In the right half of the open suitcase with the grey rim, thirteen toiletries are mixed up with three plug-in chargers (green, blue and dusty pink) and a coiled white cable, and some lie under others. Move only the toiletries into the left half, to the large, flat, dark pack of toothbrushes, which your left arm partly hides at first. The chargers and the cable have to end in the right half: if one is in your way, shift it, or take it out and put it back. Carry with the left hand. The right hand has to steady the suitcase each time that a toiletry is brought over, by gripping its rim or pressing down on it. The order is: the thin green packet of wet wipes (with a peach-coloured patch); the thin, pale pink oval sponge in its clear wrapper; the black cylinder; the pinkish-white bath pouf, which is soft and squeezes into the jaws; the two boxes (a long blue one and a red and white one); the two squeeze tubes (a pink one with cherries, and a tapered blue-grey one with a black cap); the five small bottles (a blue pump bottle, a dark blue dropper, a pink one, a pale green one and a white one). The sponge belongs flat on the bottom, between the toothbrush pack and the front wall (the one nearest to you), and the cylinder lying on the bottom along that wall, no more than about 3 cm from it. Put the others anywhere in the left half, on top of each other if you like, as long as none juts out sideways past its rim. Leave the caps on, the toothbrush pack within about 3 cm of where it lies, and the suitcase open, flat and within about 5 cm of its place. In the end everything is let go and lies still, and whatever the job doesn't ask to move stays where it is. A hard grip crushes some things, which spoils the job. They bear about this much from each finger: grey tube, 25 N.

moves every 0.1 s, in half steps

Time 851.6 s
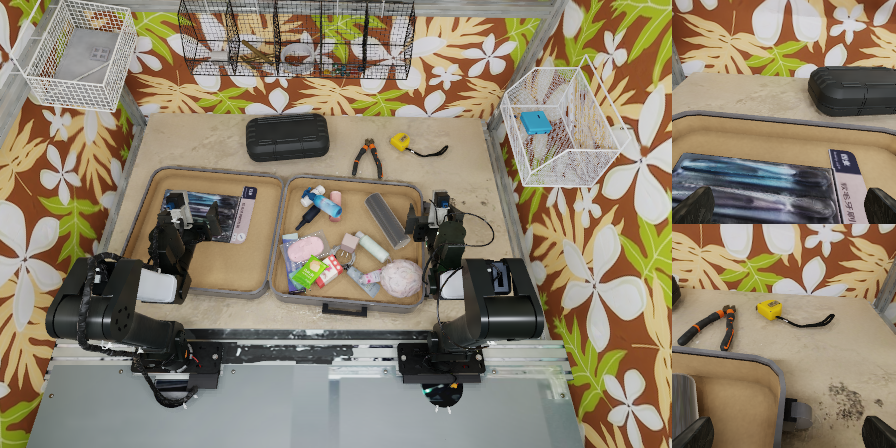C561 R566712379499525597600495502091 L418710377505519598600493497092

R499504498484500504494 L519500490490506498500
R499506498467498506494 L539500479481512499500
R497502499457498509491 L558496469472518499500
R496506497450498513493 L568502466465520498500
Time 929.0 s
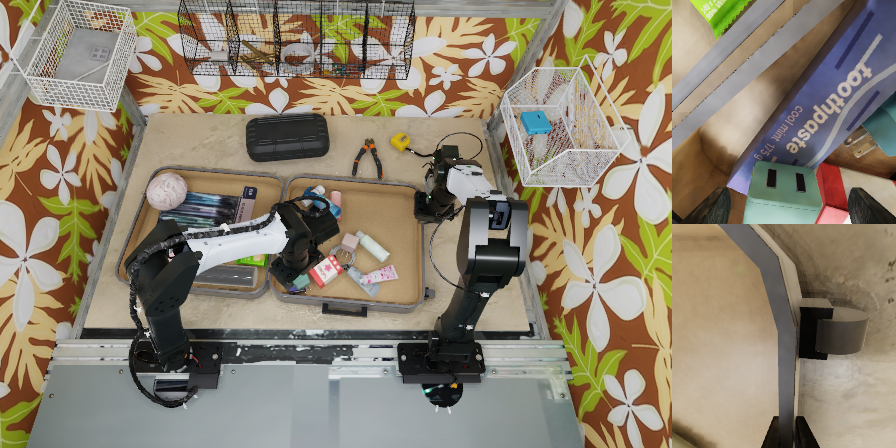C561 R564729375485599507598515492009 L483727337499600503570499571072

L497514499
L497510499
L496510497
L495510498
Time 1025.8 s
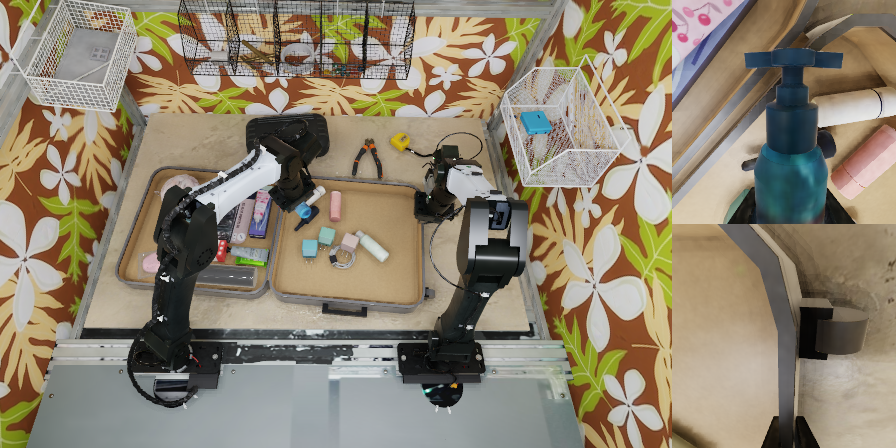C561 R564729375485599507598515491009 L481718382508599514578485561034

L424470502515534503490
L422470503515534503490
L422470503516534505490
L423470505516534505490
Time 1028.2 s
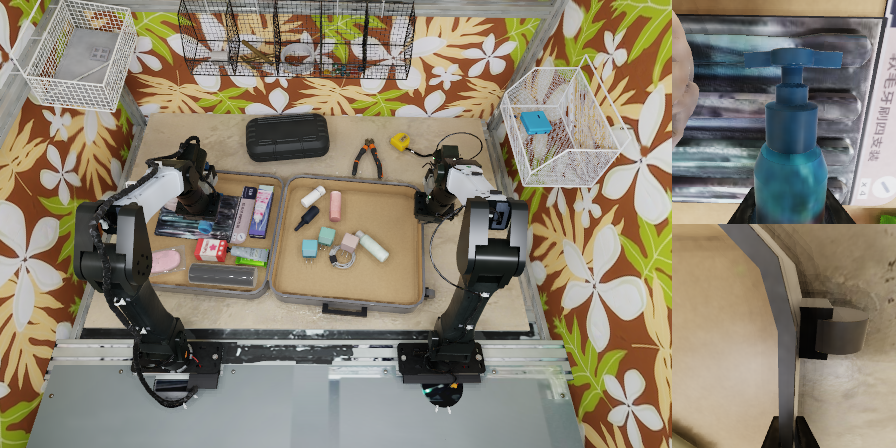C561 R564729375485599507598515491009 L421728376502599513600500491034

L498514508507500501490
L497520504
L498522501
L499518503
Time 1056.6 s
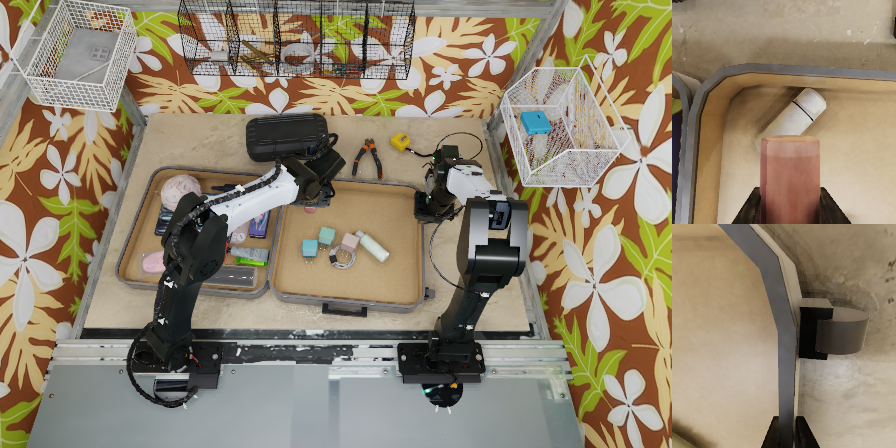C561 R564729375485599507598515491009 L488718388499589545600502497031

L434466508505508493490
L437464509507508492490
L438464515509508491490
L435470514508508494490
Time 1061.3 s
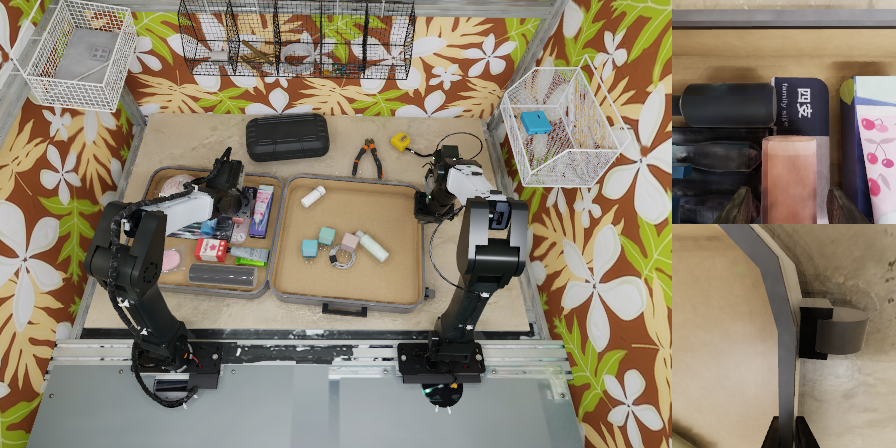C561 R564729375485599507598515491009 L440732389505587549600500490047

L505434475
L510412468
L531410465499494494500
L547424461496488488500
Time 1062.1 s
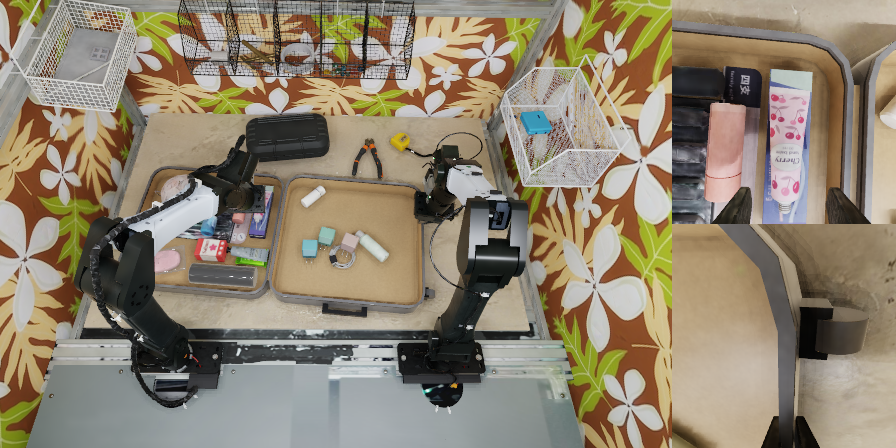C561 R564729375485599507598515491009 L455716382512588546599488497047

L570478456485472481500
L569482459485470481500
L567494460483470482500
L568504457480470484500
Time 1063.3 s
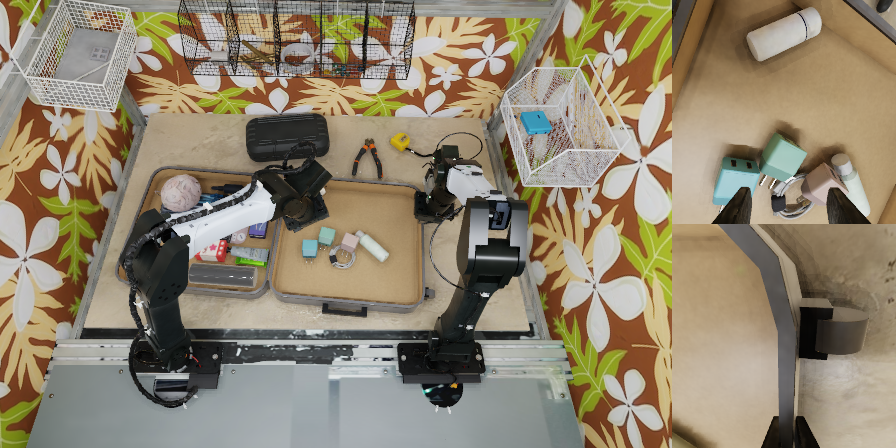C561 R564729375485599507598515491009 L494711369523591534589466531047

L564510454479470495500
L562512455478470496500
L561514454478470498500
L561516454478470498500
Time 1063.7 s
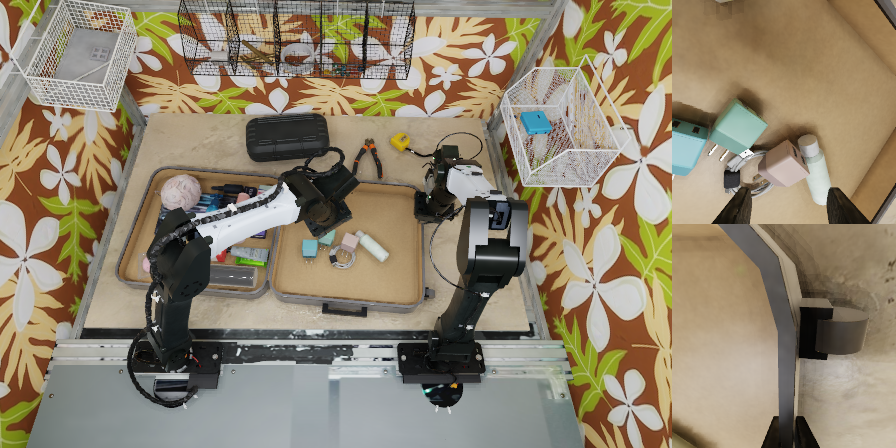C561 R564729375485599507598515491009 L506711365525592530583464542047

L560520452479470500500
L558524451478470501500
L531522461482476505500
L523524463482478505500
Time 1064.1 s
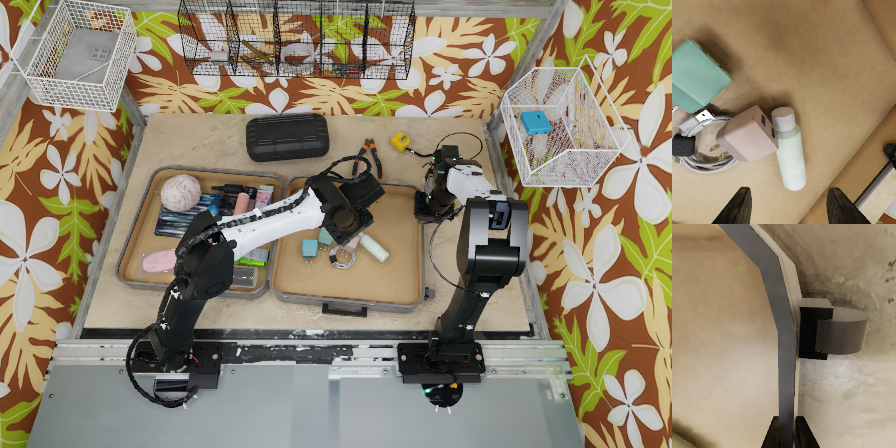C561 R564729375485599507598515491009 L518712361526593527576464553047

L520524465485480506500
L528524467485482506500
L519524467488486507500
L510524468489488508500
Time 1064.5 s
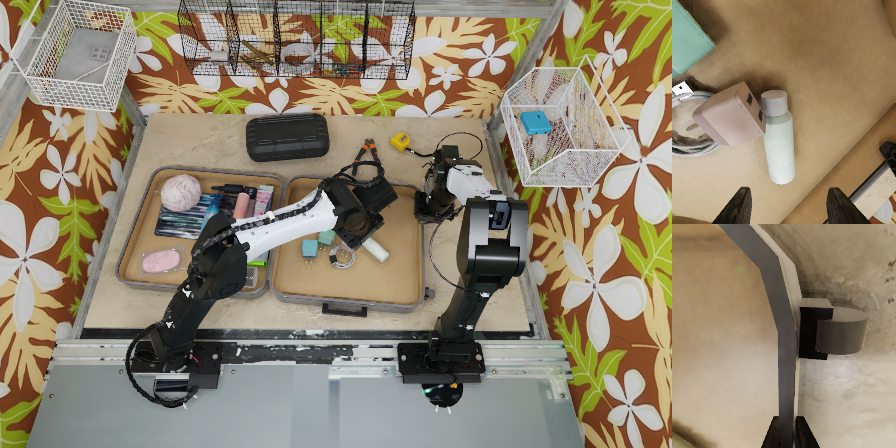C561 R564729375485599507598515491009 L524714359525594525571465561047

L504524469489488508500
L508520473490488507500
L508522473490490507500
L506522472490492507500
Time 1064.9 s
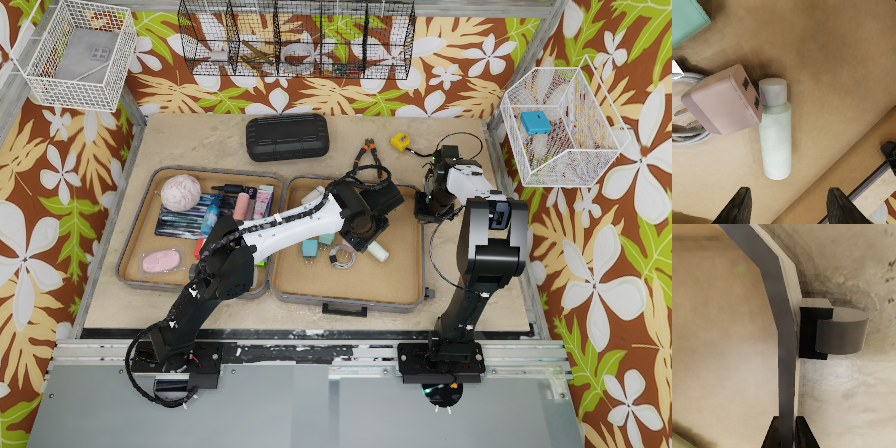C561 R564729375485599507598515491009 L528715358525594524568466564047

L501522472491492509500
L502520474491492509500
L502520474491494509500
L496520475491494509500
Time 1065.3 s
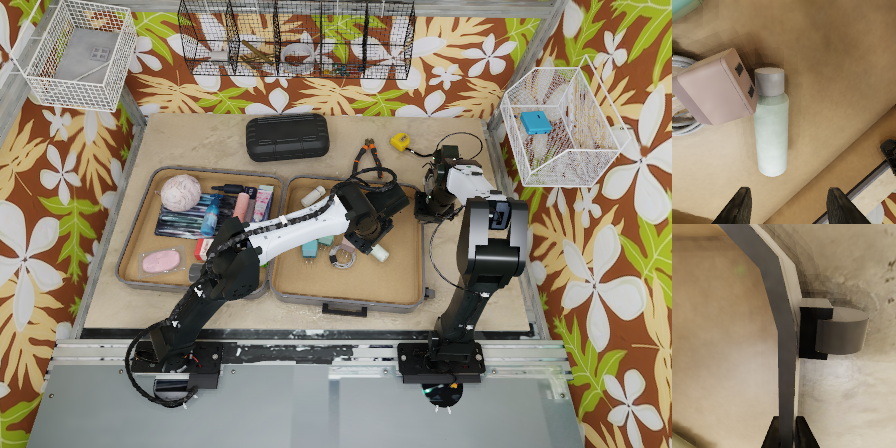C561 R564729375485599507598515491009 L530716357524594523567466566047

L490518476494496510500
L488516477494496510500
L489514479494498510500
L489516479494498510500
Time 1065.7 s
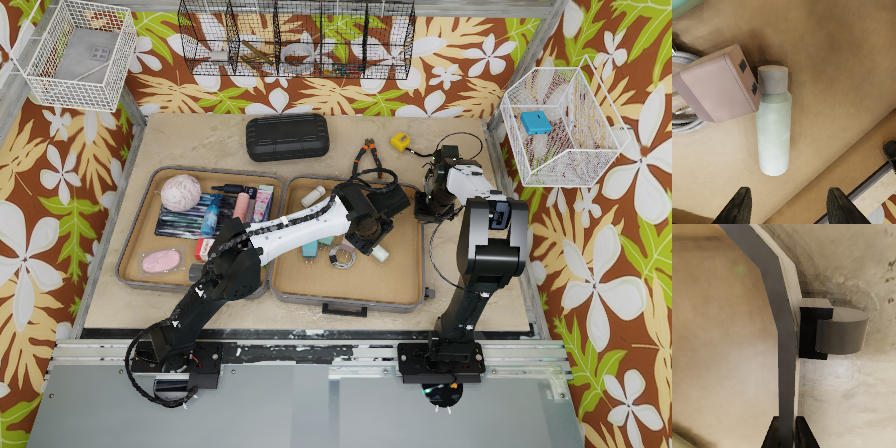C561 R564729375485599507598515491009 L530716356524595522566467568047

L490516481496498509500
L489516483495500507500
L490512490497500506500
L491510496
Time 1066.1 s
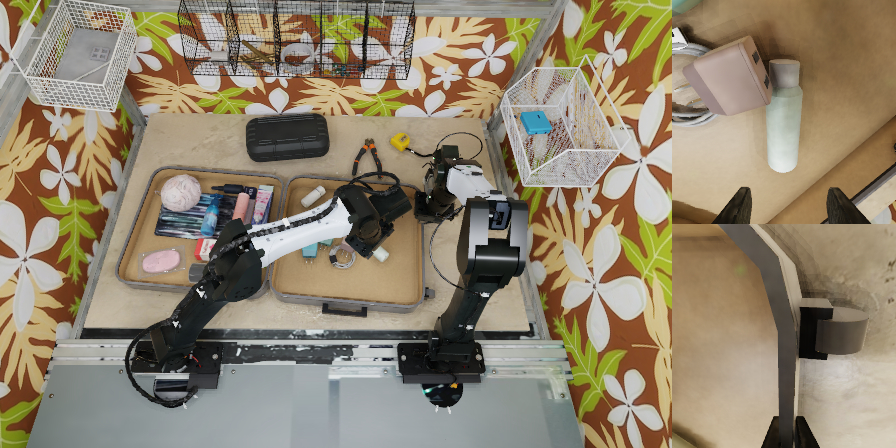C561 R564729375485599507598515491009 L530717354522595521567470568047

L492510498
L496506500
L496504502
hold
hold
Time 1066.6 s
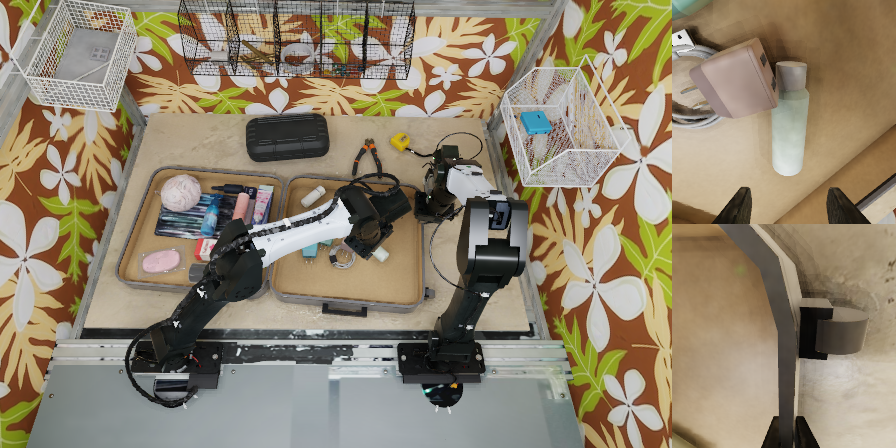C561 R564729375485599507598515491009 L529718354520596520567471568047

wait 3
L501516511
L500532518
L507548521
L513554520
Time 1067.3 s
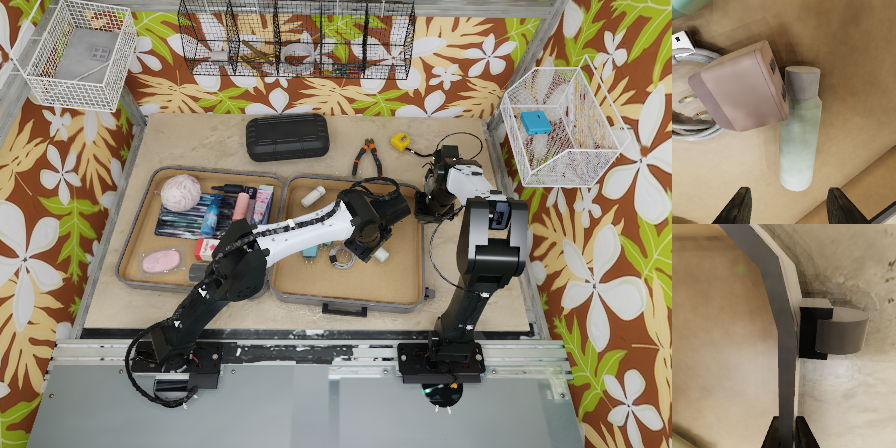C561 R564729375485599507598515491009 L529722354519596519567473569047

L517546523
L514526518504500495500
L514516518504502495500
L513510516504502495500
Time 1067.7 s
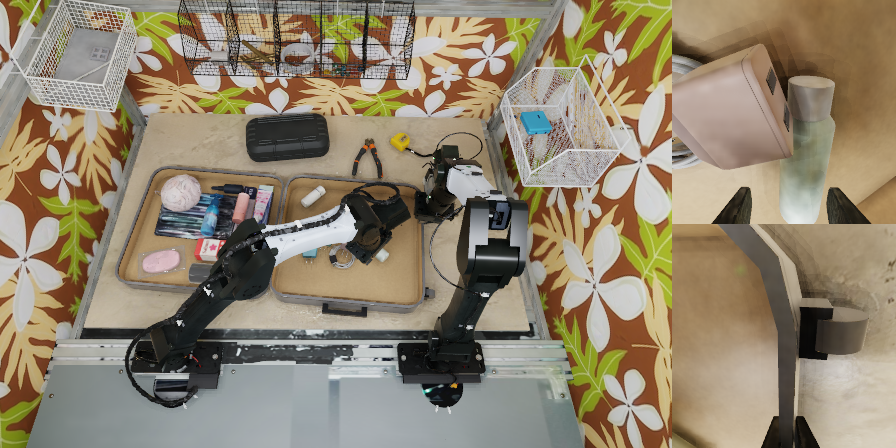C561 R564729375485599507598515491009 L530729355518596519567474569047

L513514516504502495500
L513516516
L510516515
L510516515
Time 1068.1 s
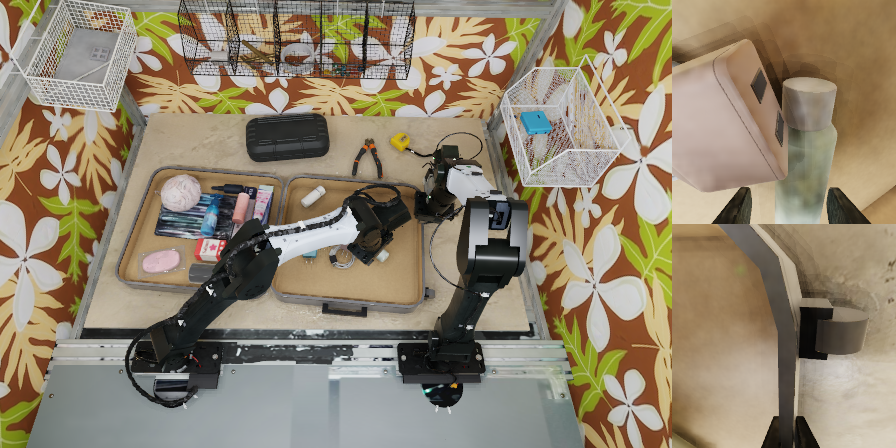C561 R564729375485599507598515491009 L531732356519596520567473569047

L509516513
L508510514
L507504512
L504500512
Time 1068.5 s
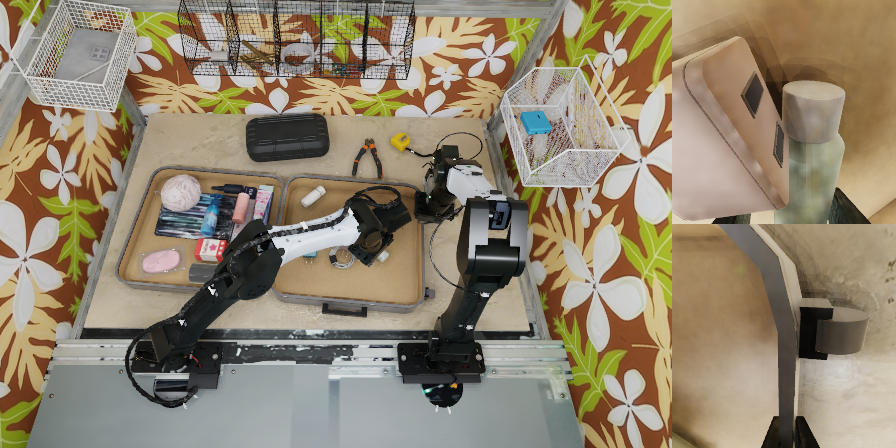C561 R564729375485599507598515491009 L532734356519596520567473569047

L504496512
L504496512
L503498510
L502498508
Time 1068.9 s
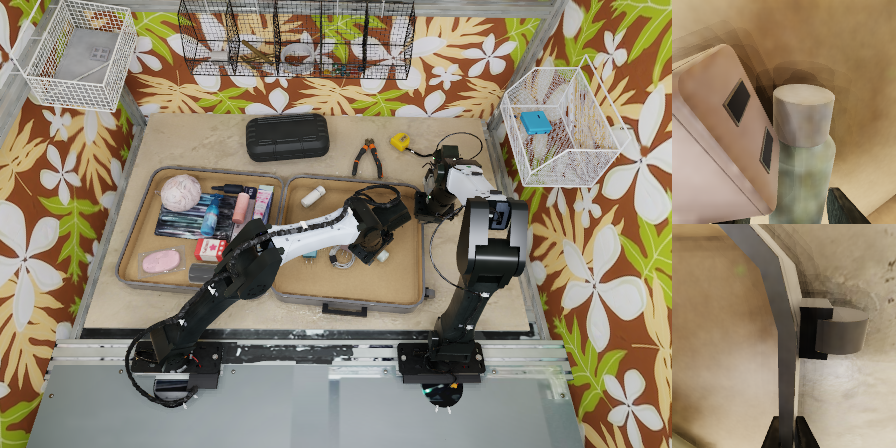C561 R564729375485599507598515491009 L532734357520596520567472568047

L502498504
hold
hold
L502500499500500500460
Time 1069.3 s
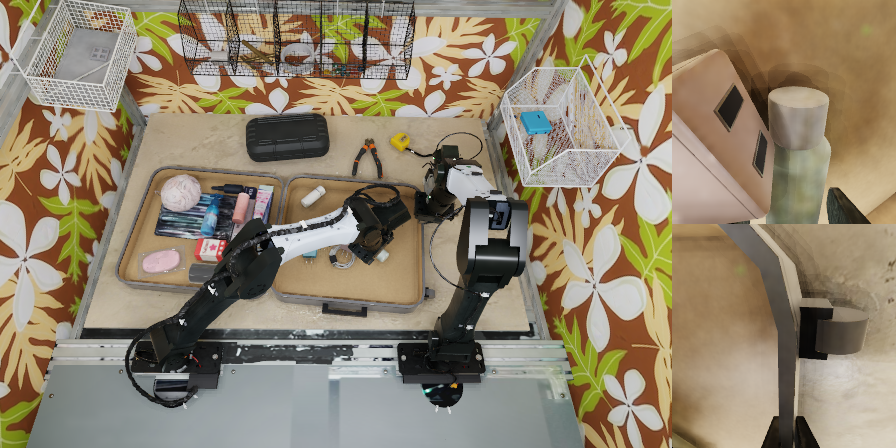C561 R564729375485599507598515491009 L532734357520596521567471568047

L502500499500500500460
L500500500500500500470
L500500500500500500470
L500500500500500500470
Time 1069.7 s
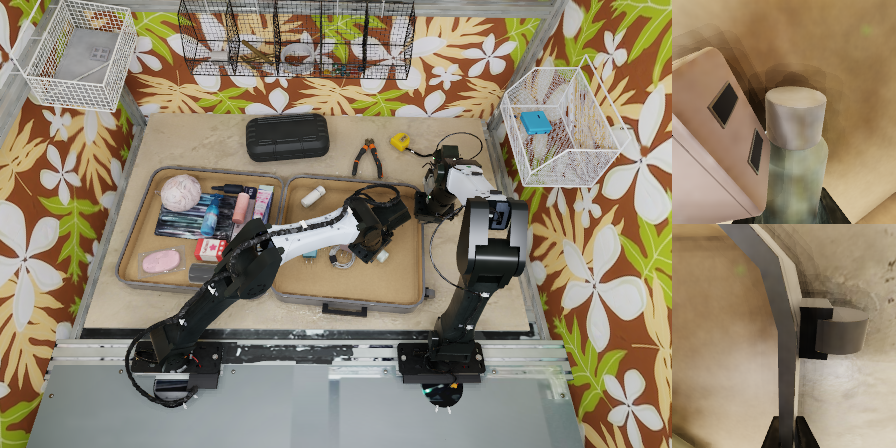C561 R564729375485599507598515491009 L532734357520596521567471568031

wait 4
L507490505
L514482513
L515460515
L507438510501500497490
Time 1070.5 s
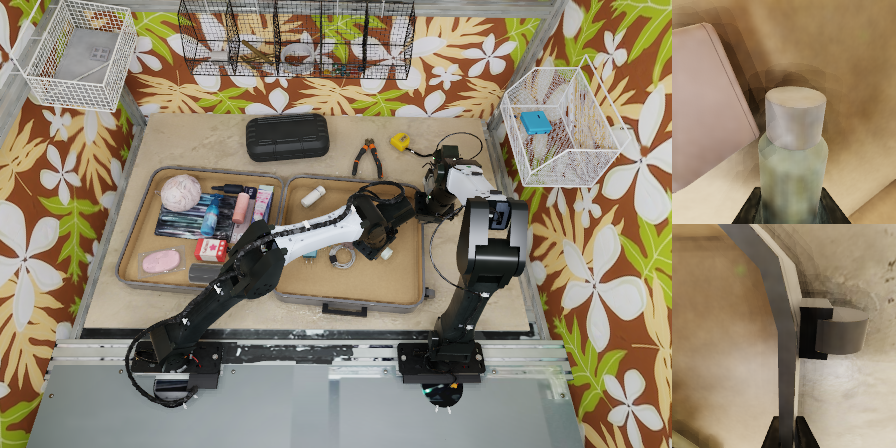C561 R564729375485599507598515491009 L535732359521595521567470568031

L491418505
L483408502501500497490
L467414502500502500490
L454418504501506502490
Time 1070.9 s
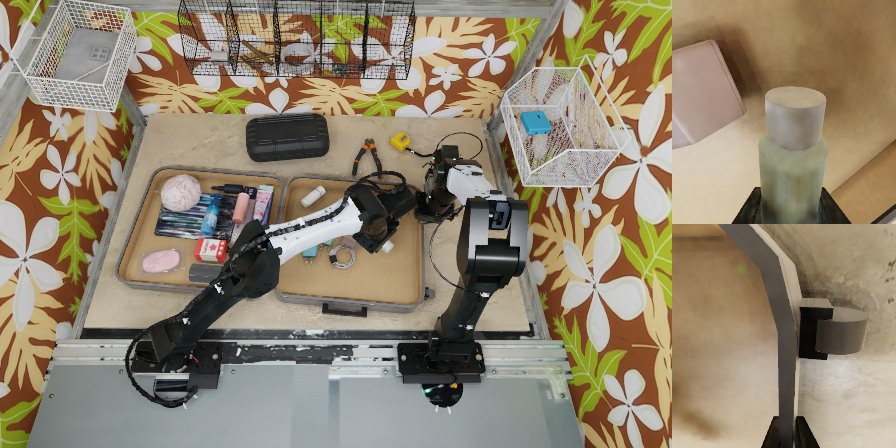C561 R564729375485599507598515491009 L534725360520596521568471568031

L454424502501508502490
L460422501502508499490
L453424500501510502490
L441432500500514504490
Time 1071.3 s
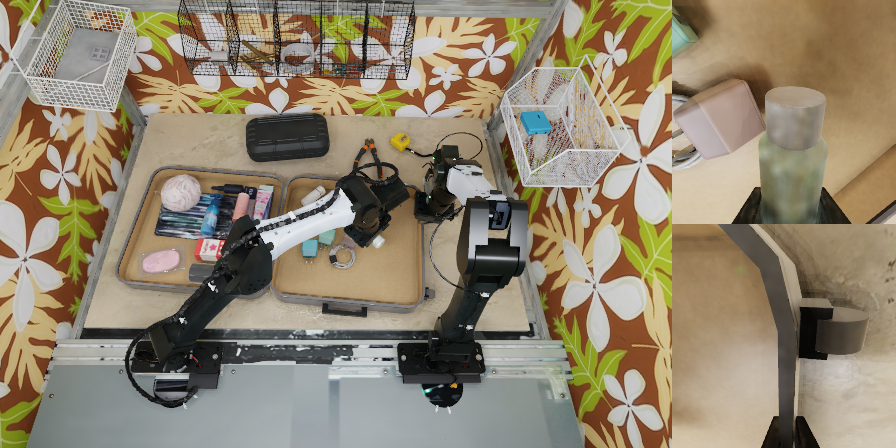C561 R564729375485599507598515491009 L527721362517597520571474565031

L423436500498516505490
L412436504498518505490
L412436506501518502490
L419438505503520501490
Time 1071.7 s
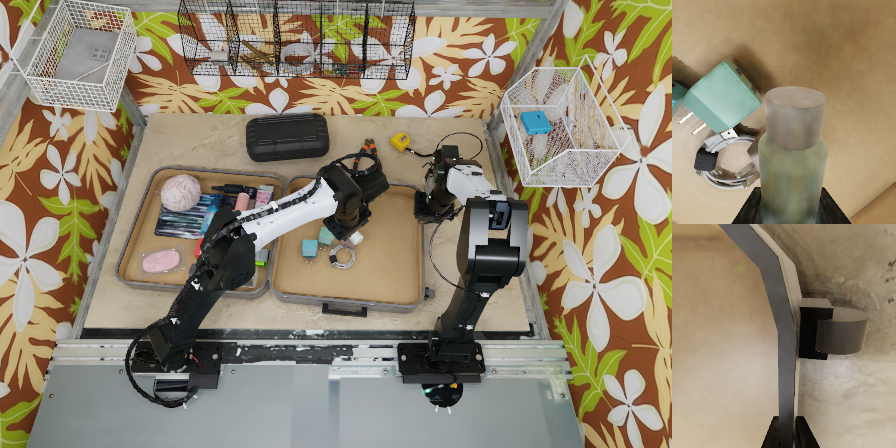C561 R564729375485599507598515491009 L512718364509598516577482561031

L422446503503522501490
L428450505502522499490
L426456506502522499490
L424458507502522499490
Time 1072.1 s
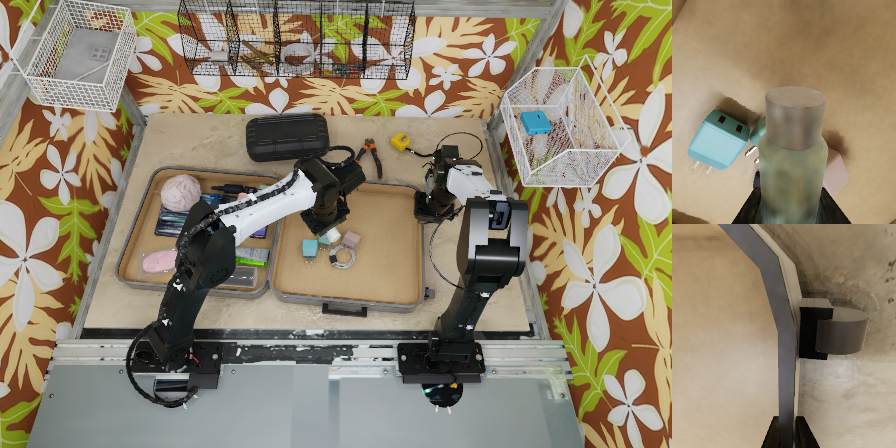C561 R564729375485599507598515491009 L499717365505599514583488555031

L424458507504522498490
L426458506503524496490
L426460506503524496490
L427462507501524497490
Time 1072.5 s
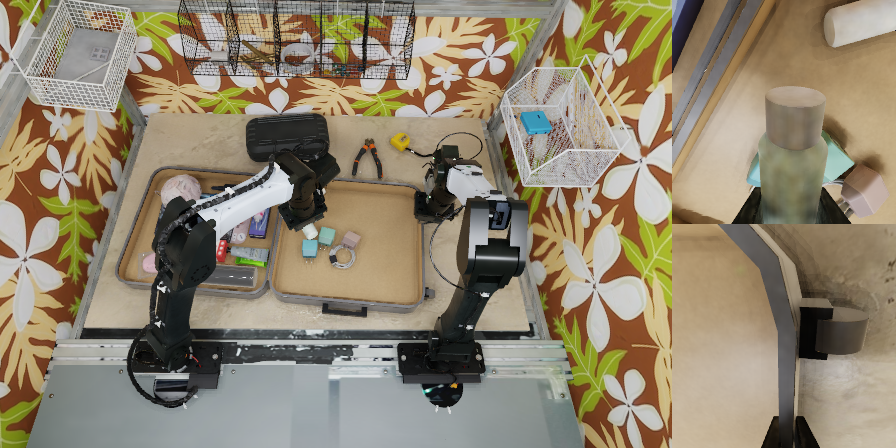C561 R564729375485599507598515491009 L485716367503599511588492548031

L426464506501524497490
L425466504501524497490
L424466502499524498490
L427466503501524497490
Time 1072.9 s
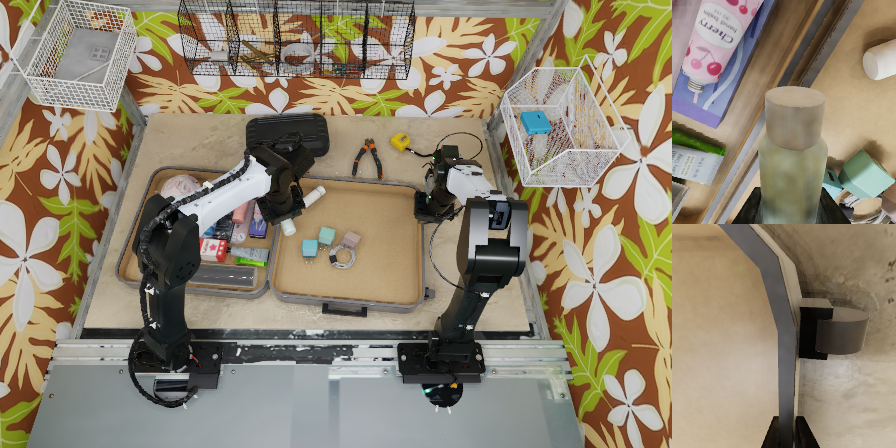C561 R564729375485599507598515491009 L473716369501600509591495541031

L426468501499524498490
L423470496497524499490
L422472499497524499490
L421474497497526499490
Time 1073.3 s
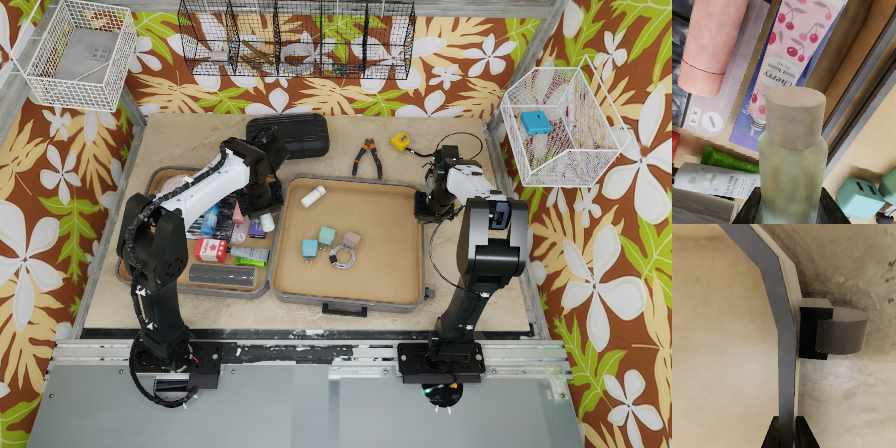C561 R564729375485599507598515491009 L460716372499600506594498533031

L420476495497526499490
L424478493496526497490
L424484493496526497490
L426488494495526496490
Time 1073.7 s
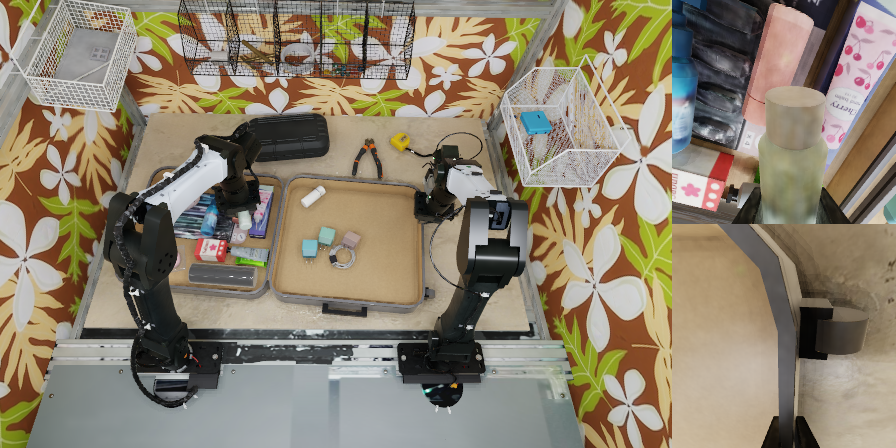C561 R564729375485599507598515491009 L445717373498600502597502523031

L429496495495526496490
L435502496497526495490
L460496494499520494490
L479510495502516492490
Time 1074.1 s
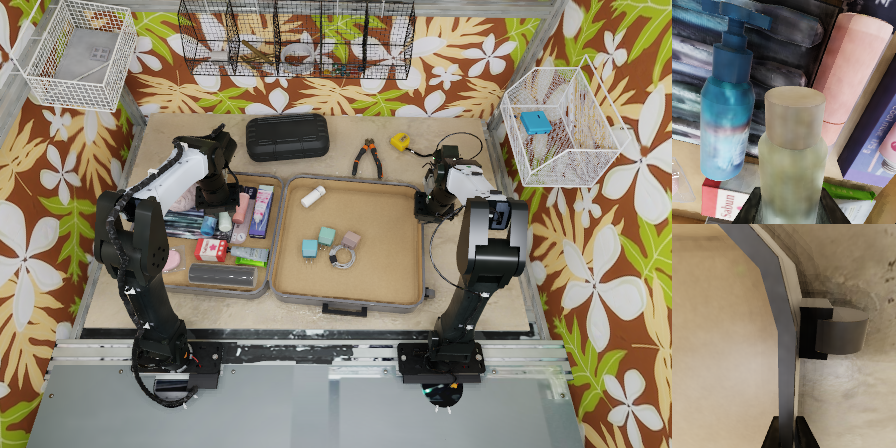C561 R564729375485599507598515491009 L433720373497600498599503515031

L493518499505512493490
L495526498503508494490
L499512503505506493490
L504512507506502494490
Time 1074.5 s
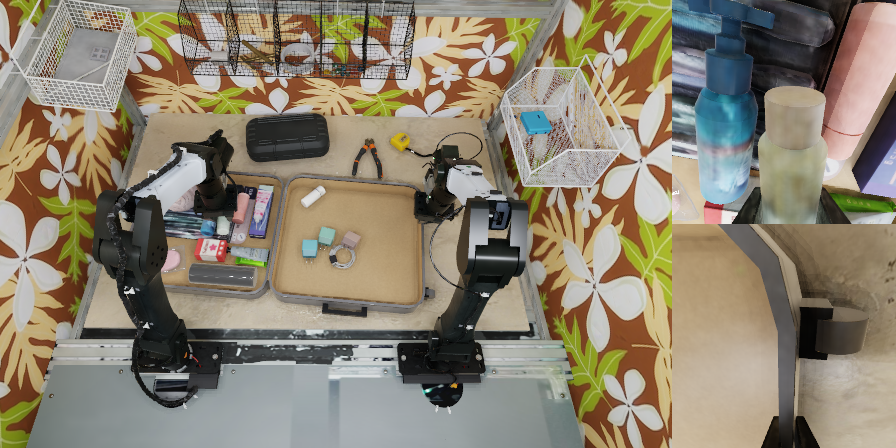C561 R564729375485599507598515491009 L432724373498600498599503511031

L508516502505502493490
L510520497503500494490
L510520497
L511518499
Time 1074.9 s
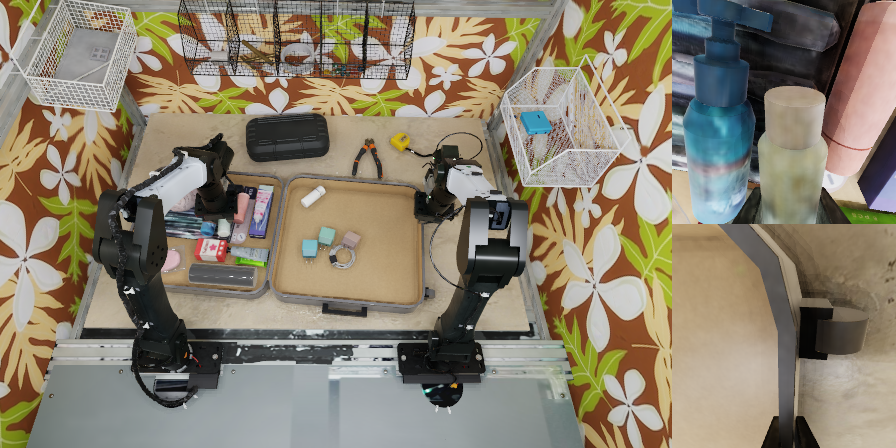C561 R564729375485599507598515491009 L431728373498600499599502510031

L512516501
L512516498
L512514498
L512510496
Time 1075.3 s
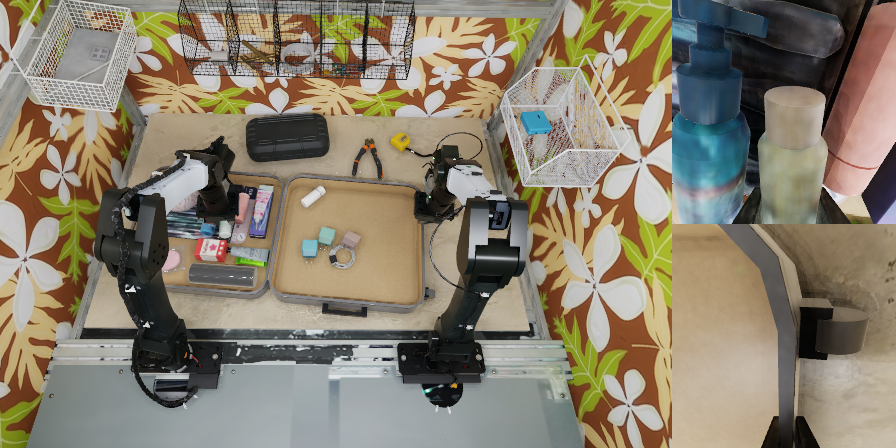C561 R564729375485599507598515491009 L432730374498600500599502510031

L510504497
L509500495
L511498494
L511500494
L511500494
L508500494
L508498494
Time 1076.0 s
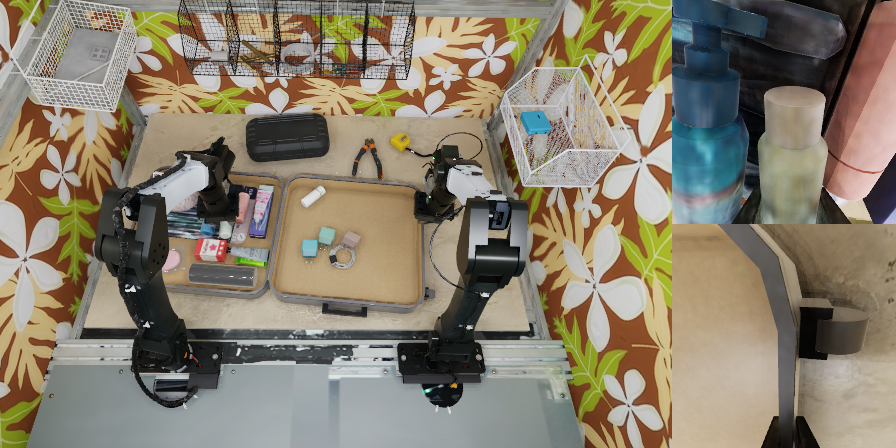C561 R564729375485599507598515491009 L432731374498600500599502510031

L506498494498500496514
L506498494498500496512
L504498495498500496510
L503496501
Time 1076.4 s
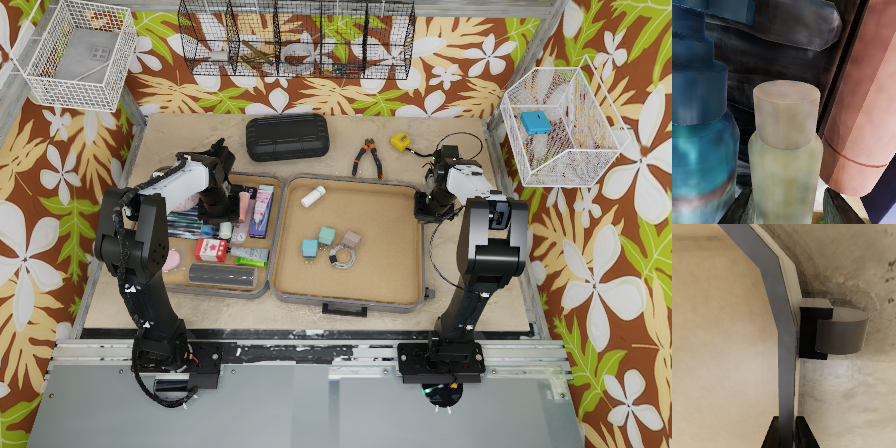C561 R564729375485599507598515491009 L433731373500600499599500510042

L499494503
L497494504
L497472504
L497450504
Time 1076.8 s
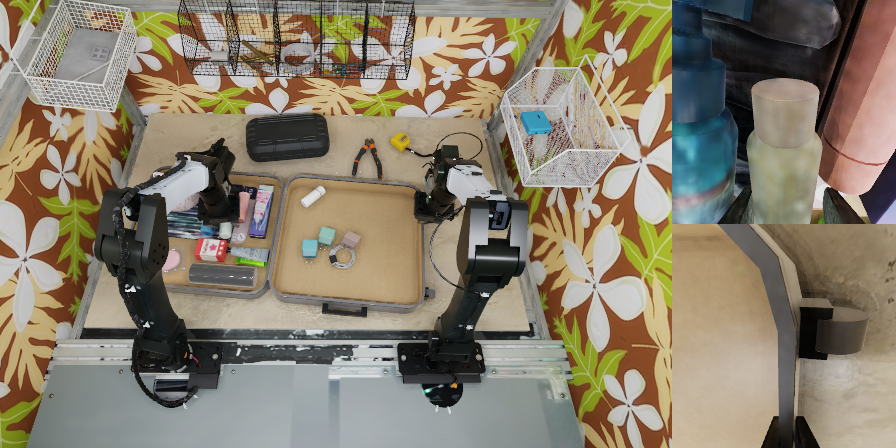C561 R564729375485599507598515491009 L433731373501600498599500510042

L506426506
L511410508
L532416510508510498500
L551432511512520496500
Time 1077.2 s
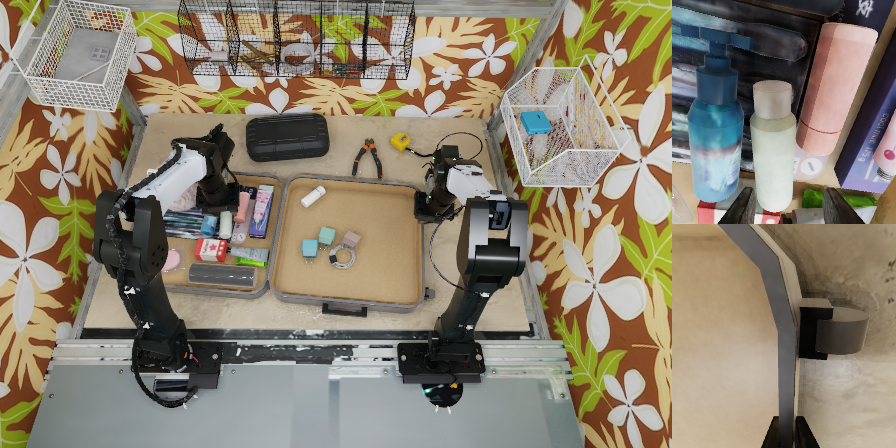C561 R564729375485599507598515491009 L435721376501600501600499509042

L568456513513530495500
L574470519515536494500
L577474529518538495504
L579478537521540493500
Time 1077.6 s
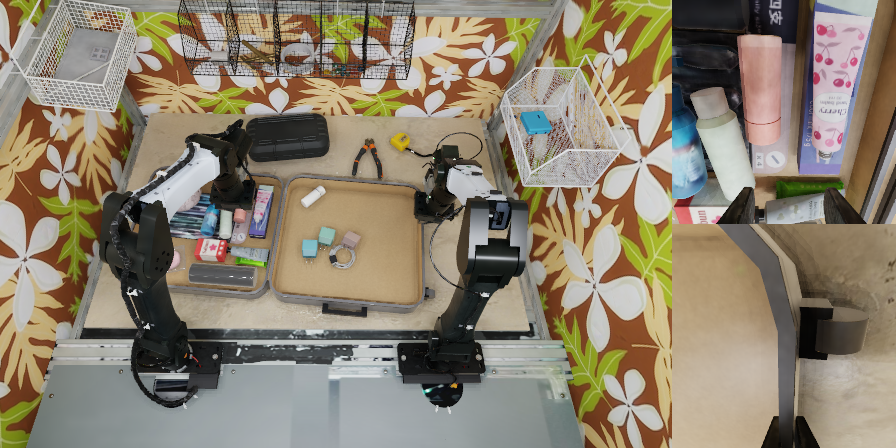C561 R564729375485599507598515491009 L445717376503600505600497495043

L582484543521540493500
L583492544520540491500
L584498543519540492500
L585500545521542493500
